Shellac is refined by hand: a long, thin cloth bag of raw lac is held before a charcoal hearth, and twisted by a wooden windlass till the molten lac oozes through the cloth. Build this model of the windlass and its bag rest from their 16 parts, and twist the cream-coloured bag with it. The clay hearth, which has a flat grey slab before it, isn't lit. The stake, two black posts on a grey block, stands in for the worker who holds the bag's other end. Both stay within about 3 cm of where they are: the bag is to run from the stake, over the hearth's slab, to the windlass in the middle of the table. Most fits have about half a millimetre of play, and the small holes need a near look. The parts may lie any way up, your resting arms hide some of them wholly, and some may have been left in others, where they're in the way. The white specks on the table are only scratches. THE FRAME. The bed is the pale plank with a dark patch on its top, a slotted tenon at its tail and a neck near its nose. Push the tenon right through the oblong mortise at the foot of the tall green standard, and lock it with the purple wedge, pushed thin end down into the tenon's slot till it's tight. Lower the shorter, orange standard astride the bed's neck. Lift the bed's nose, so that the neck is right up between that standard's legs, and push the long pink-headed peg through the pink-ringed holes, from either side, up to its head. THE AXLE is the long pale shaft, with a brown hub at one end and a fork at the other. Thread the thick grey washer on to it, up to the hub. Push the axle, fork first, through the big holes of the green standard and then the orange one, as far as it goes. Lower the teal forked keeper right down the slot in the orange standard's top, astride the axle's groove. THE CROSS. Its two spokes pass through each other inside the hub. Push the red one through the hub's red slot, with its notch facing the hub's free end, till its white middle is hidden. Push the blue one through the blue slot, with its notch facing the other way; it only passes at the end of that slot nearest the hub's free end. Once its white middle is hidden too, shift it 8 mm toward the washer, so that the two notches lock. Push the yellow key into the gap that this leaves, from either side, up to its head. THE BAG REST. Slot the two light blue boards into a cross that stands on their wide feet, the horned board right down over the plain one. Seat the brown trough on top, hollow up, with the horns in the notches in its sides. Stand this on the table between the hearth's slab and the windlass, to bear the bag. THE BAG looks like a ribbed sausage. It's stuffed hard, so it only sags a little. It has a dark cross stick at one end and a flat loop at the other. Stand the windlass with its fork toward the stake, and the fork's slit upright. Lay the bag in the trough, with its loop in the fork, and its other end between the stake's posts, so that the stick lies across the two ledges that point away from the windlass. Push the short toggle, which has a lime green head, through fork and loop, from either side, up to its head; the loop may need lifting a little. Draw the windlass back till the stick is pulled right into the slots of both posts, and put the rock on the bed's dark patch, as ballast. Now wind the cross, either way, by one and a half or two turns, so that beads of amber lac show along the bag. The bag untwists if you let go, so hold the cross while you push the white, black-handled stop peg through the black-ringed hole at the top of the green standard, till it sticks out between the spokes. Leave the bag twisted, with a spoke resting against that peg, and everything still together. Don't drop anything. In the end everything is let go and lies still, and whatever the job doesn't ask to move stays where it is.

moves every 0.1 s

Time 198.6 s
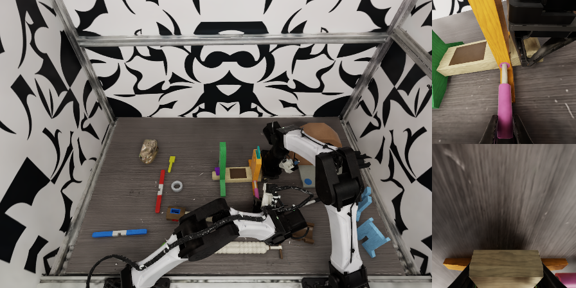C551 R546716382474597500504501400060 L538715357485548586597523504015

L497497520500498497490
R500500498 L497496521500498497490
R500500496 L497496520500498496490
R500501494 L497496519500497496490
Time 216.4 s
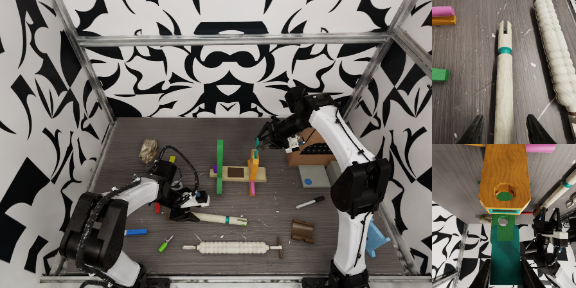C551 R535665380432573503500504400031 L485708337567574495492500400047

R510493477509492478490
R513494474510491475490
R516497473511491474490
R518496474514491474490
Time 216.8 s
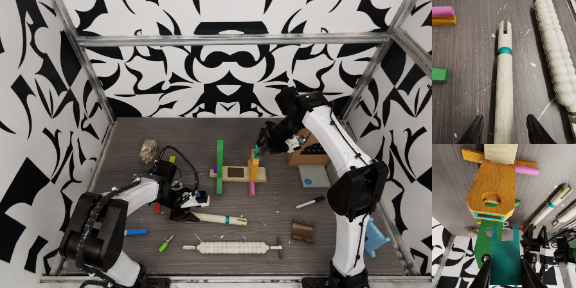C551 R535666373448585501513509401031 L485708337567574495492500400047

R519504475515491475490
R520515475514492474490
R520524480514492474490
R518526485516492475490
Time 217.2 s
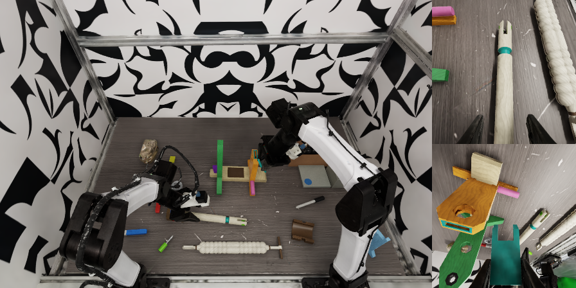C551 R538674362468595503527512404031 L485708337567574495492500400047

R517525489517492475490
R517522490518491476490
R516520492519491476490
R517520492519492476490
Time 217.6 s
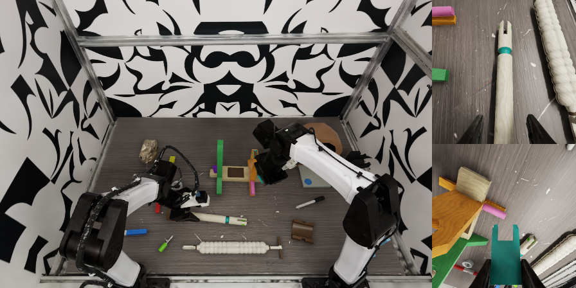C551 R540685355489599510542514410031 L485708337567574495492500400047

R517520492519492476490
R518520492519492477490
R518519493519492477490
R517518494520492477490
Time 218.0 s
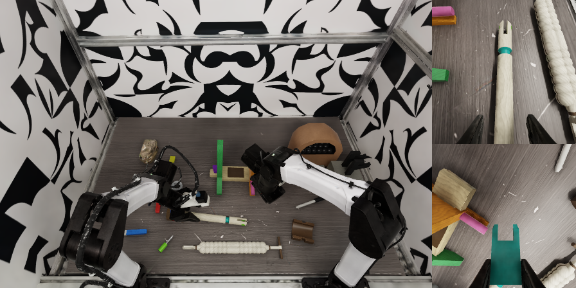C551 R543696348509598520556512418031 L485708337567574495492500400047

R516517494520492477490
R516517494520492477490
R516516494521493477490
R516516494521493477490
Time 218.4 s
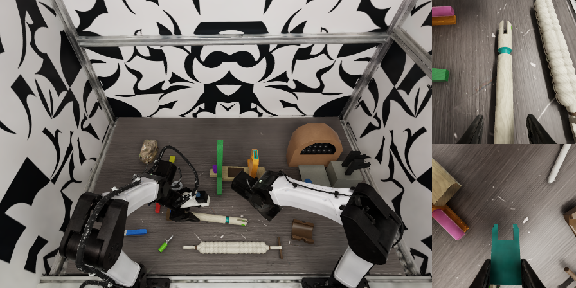C551 R545706341525591533569507428031 L485708337567574495492500400047

R513508500517497483490
R514509501516498484490
R513508501515498485490
R516511498514497484490
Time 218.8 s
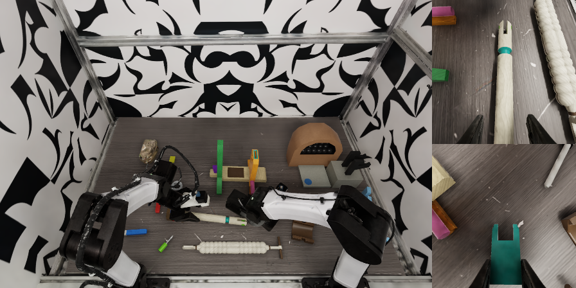C551 R547711339535583543574504433031 L485708337567574495492500400047

R512506499512498487490
R511503503511500491490
R510501505511501493490
R510503504509500493490
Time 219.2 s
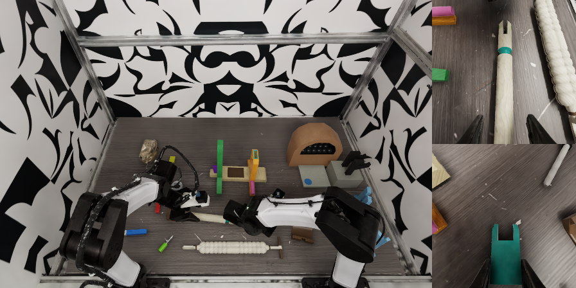C551 R547715337539579548576502435031 L485708337567574495492500400047

R510504503508500493490
R510503503508500493490
R510502503508500493490
R510502502508500493490
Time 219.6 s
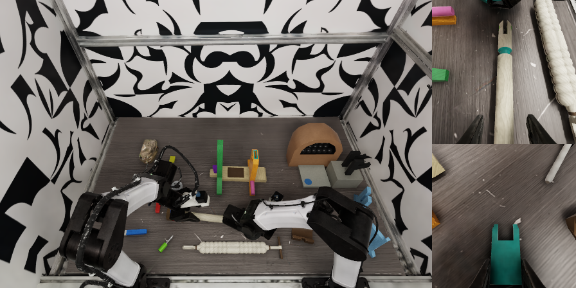C551 R548718337540577549576501436031 L485708337567574495492500400047

R510500503507500494490
R510497503507500495490
R509496503506500495490
R509495503506500495490
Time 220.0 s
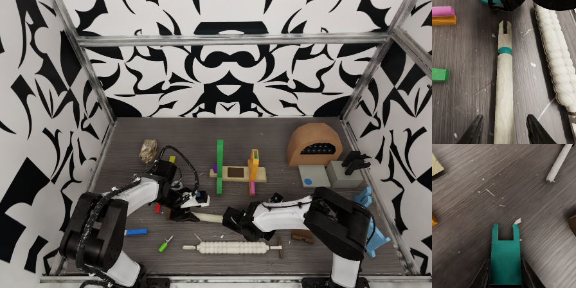C551 R548719337541576551577502436031 L485708337567574495492500400047

R509495503505501495490
R509495503505501495490
R509495502505501495490
R509495502505500496490
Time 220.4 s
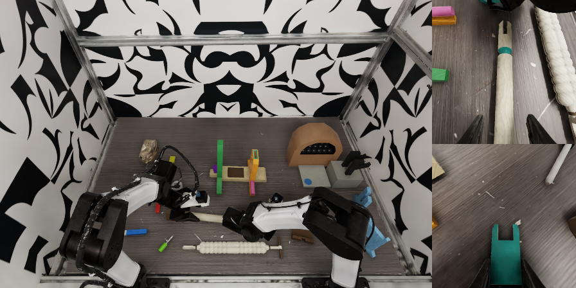C551 R548719337542574552577502436031 L485708337567574495492500400047

R507496501503500496490
R506497501502500497490
R502497501
R500498501
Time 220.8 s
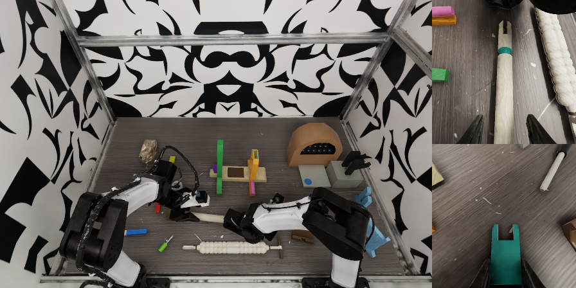C551 R550718338544572554577502436031 L485708337567574495492500400047

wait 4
R499501500
R499503500
R499505500499500500490
R499508500499500499490
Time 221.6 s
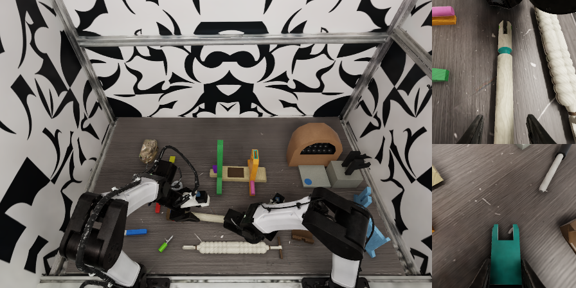C551 R551718338545571554577501436031 L485708337567574495492500400047

R498508500
R498506500
R497504500
R497504500
R497504500
R497504500
R497504500
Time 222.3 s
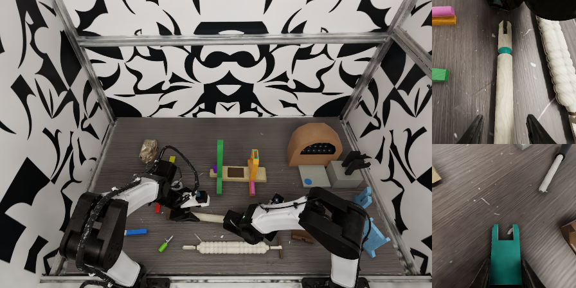C551 R551719338546570555577499436031 L485708337567574495492500400047

R497504500
R497504499
R498504499
R498504499
R498504499
R498504499
R498504499
R498503499
R498503499
R498503499
R498503499
R498503499
R498503499
R499502499
R500500500500500500490
R500500500500500500514
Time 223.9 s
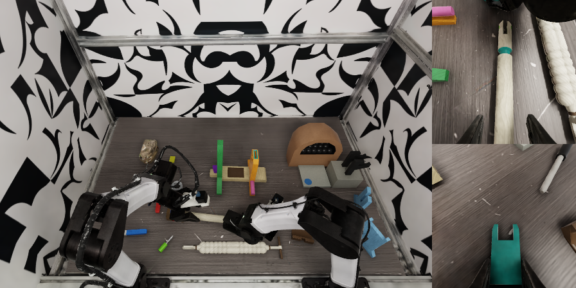C551 R551719338546570555577500436032 L485708337567574495492500400047

R500500500500500500512
R500501499499500501509
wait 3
R495495495
R492489490
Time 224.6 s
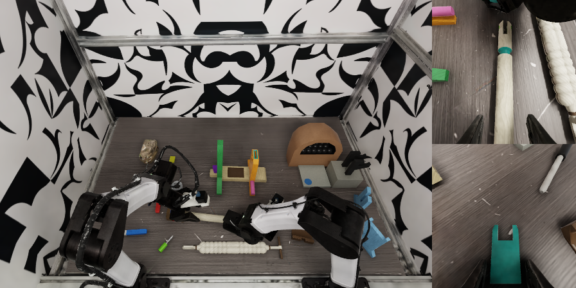C551 R550719338546570555577500436042 L485708337567574495492500400047

R486479483
R484470477
R494471484501501497500
R505477491502502495500
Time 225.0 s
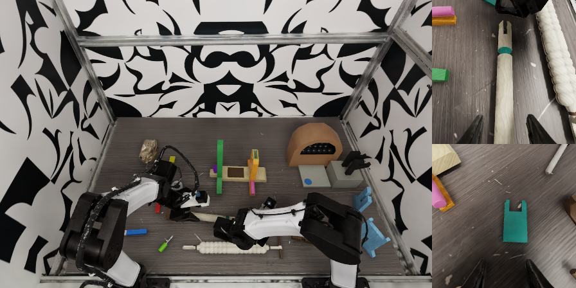C551 R542716332541574554578502437042 L485708337567574495492500400047

R514483497502502494500
R513484500503502494500
R510485501503501495500
R509485502503500496500
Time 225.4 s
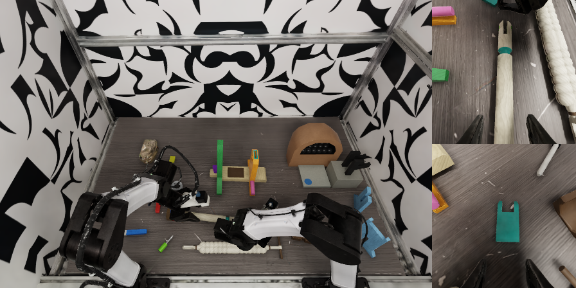C551 R543715331544573552577500436042 L485708337567574495492500400047

R507486503503500496500
R505488503504499498500
R503490504503499499500
R501494503
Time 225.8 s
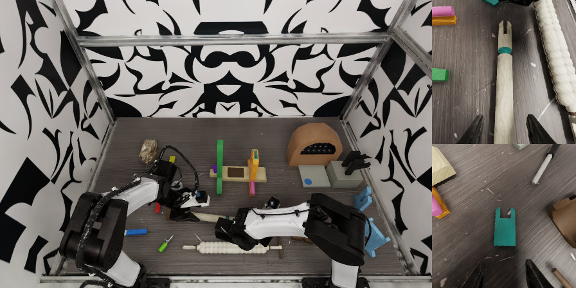C551 R545712331545571554577500436042 L485708337567574495492500400047

R501498502
hold
hold
hold
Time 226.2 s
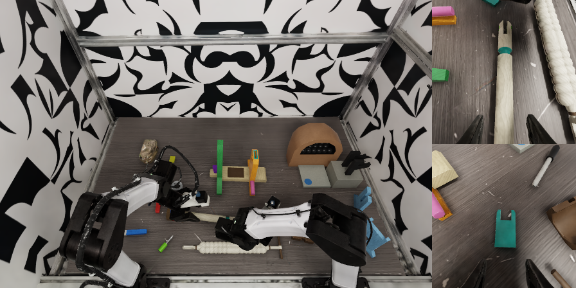C551 R545711331545571555577500436042 L485708337567574495492500400047

hold
hold
hold
hold
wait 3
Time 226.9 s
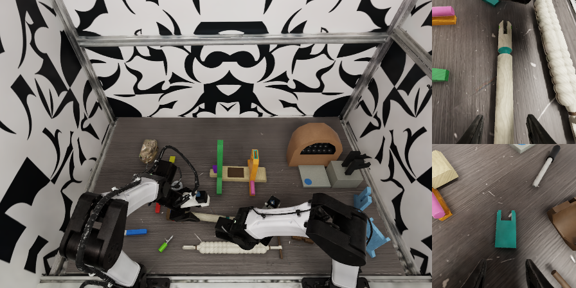C551 R545711332545571555577500436042 L485708337567574495492500400047

hold
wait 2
L505504499
L510509499500501500500
L515515498
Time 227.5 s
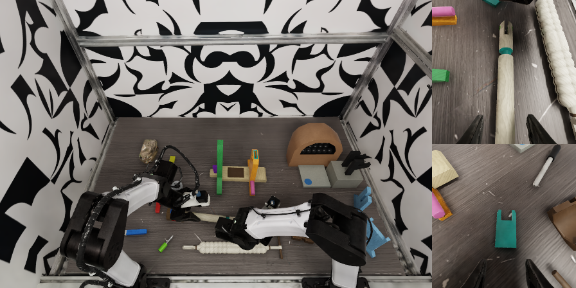C551 R545711332545571555577500436042 L486708337567574495492500400047

L516519497
L515520497499500500500
L512517500
L510513501
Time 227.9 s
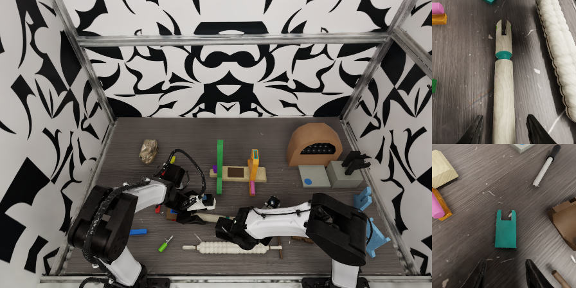C551 R545712332545571555577500436042 L490713336567573493491499400047

L509511500
L508510499
L507511498
L507512497
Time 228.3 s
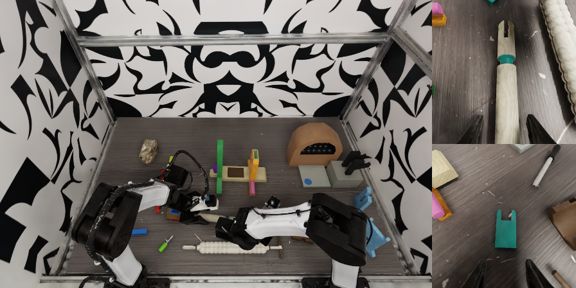C551 R545712332545571555577500436042 L492715337568573494491500400047

L506511497
L504509497
L502507498
L501505497
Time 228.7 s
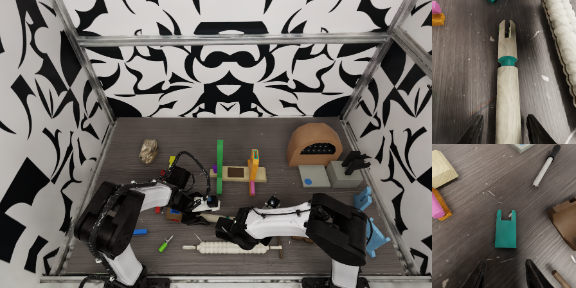C551 R545712332545571555577500436042 L493716337568573494492500400047

L501506496
L501506496
L501505496
L500504497
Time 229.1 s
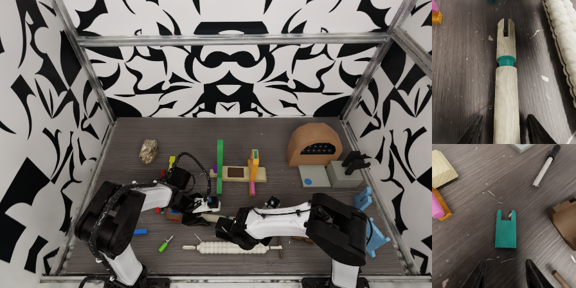C551 R545712332545571555577500436042 L494717336568574494492500400047

L500503498
hold
hold
hold
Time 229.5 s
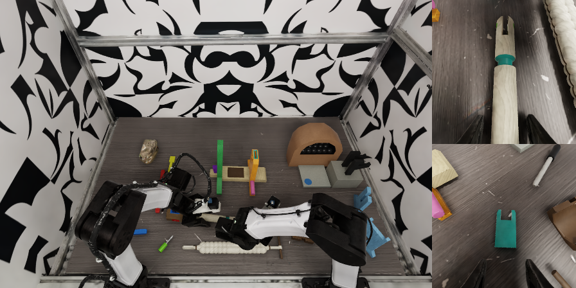C551 R545712332545571554577500436042 L494718336567574494492500400047

hold
L500500500499500500464
L500499500499501500464
L500499500499501500482
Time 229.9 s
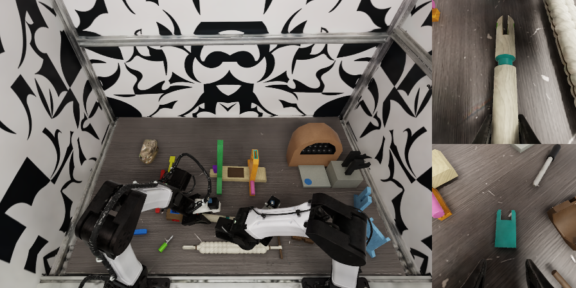C551 R545712332545571554577500436042 L494718336567574494492500400026

L500499500499500500487
L500499500499500500487
L500499501500500500487
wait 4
L500490501
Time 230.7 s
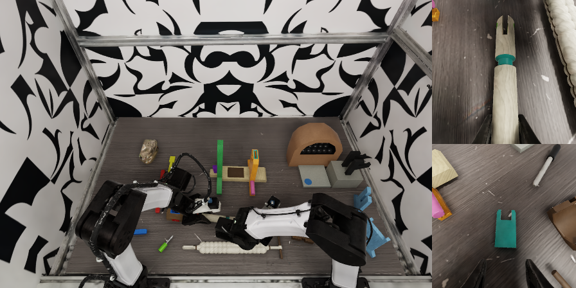C551 R545712332545571554577500436042 L494718336567574494492499400026

L500482500
L494469501500496500490
L489457503502491499490
L489457505503490499490
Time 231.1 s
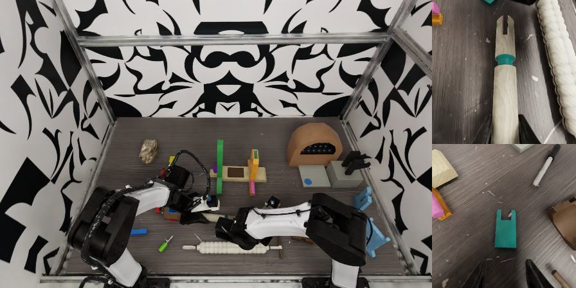C551 R545712332545571554577500436042 L492711335567574494495497400026

L481463505502484499490
L475471503499479501490
L469474501498474501490
L467476498498472502490
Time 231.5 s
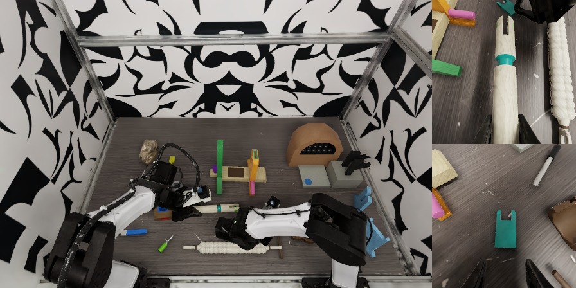C551 R545712332545571554577500436042 L485701337566574509515499401026

L467478497497471502490
L467479498497471502490
L466480499497471502490
L465481498497470502490
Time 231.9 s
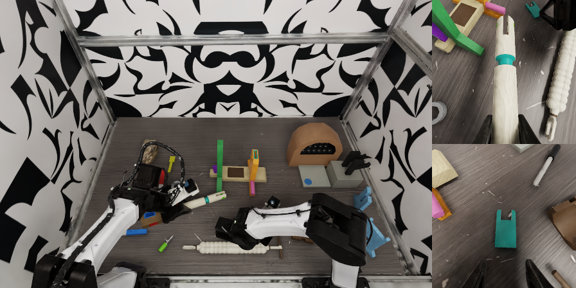C551 R545712332545571554577500436042 L475693336560576526541498409026

L465481498497470501490
L465481498497470501490
L465480499497470501490
L465478500498471502490
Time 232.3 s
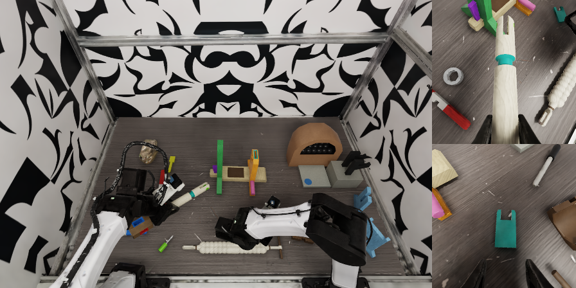C551 R545712332545571554577500436042 L465688335550578537565495425026

L465473503500470502490
L464470504502470502490
L464470504502470502490
L463471503502470502490
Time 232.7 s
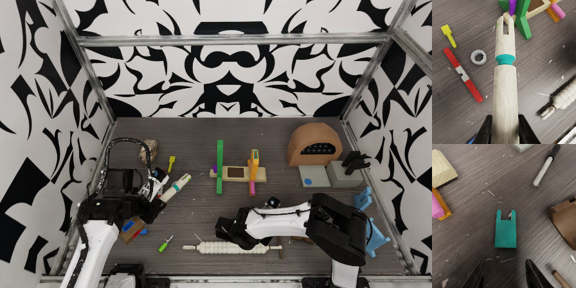C551 R545712332545571554577500436042 L455681335536580548584495446026

L463470503502470503490
L462470502502470503490
L462469502502470503490
L461470502503469503490
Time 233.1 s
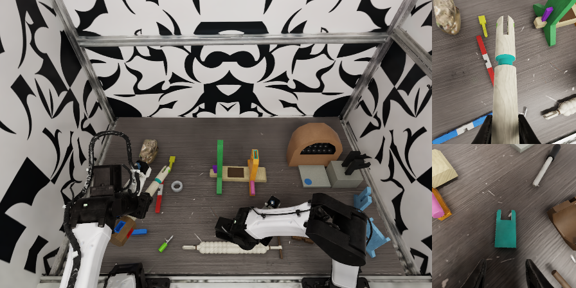C551 R545712332545571554577500436042 L445674335520582553596496471026

L461470501503469503490
L461471501503469503490
R494500502500497500500 L471477502503477503490
R487499505500493500500 L482484502504486503490
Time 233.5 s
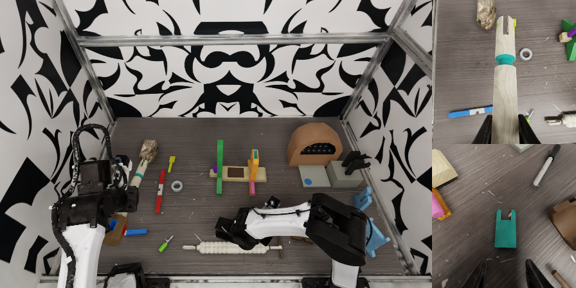C551 R545712332545571554578499437042 L436668335505583556600498495026

R473499511501485500500 L489491503504492502490
R460497517501479501500 L492492503504495502490
R451495522502474502506 L493491505505496502490
R444493524503472502506 L493490505506496502490
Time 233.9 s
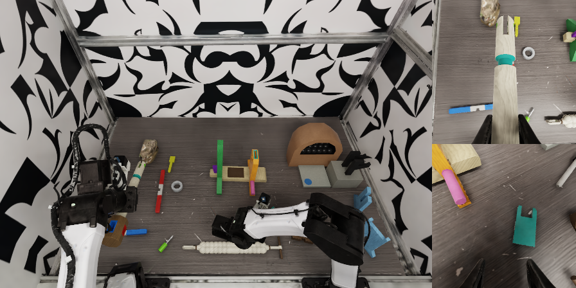C551 R538713335536573559587497451046 L435668334503584555600497498026

R443491526504471502507 L494490506506497502490
R442490527504471503500 L496491506505498502490
R441490527505470503500 L498493506505499501490
R440489527505470504500 L499494504504500501490
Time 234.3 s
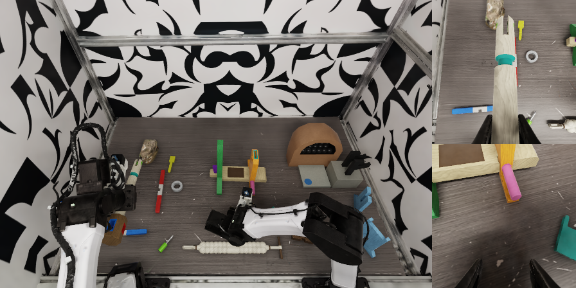C551 R525713341519573566597496476051 L434667335501582557600499501026

R438489526504470504505 L500496503
R438488526503470505505 L500498501
R436488526503470505506
R434486525503470506500
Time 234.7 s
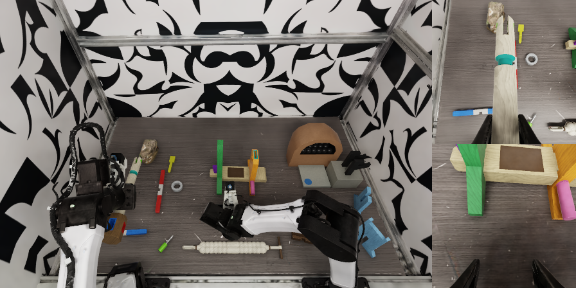C551 R513714347502574568600494503058 L434666336500581558600499501026

R434485524503470507500
R434484524503469507500
R434483523503469508505
R433482523504469508505
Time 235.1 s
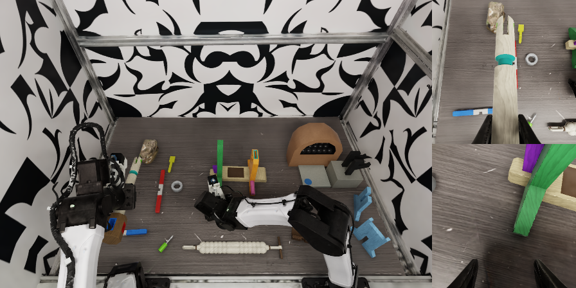C551 R499715354484575564595495529062 L434666336500581558600499501026

R433481522504468508505
R434480521504468508500
R448480515504476508500
R452479513504478508500
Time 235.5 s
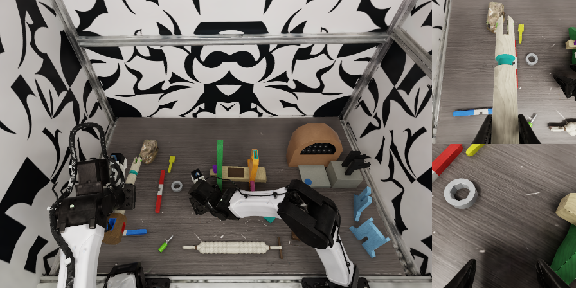C551 R487715359469576557585497552065 L434666336500581559600499501026

R455480511504479508500
R454480513504480508500
R463481511504485508500
R467481510504486508500
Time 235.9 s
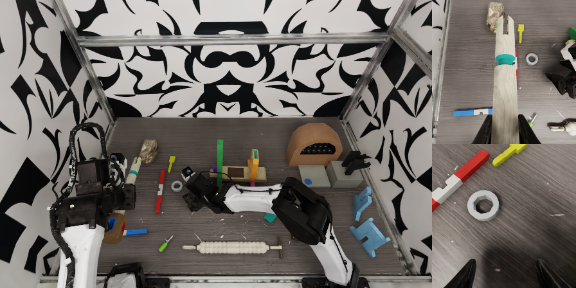C551 R479715362460576551577498564065 L434666336500581559600499501026

R469481508504487507500
R469481510504488507500
R471481509503490507500
R474482508503491507500
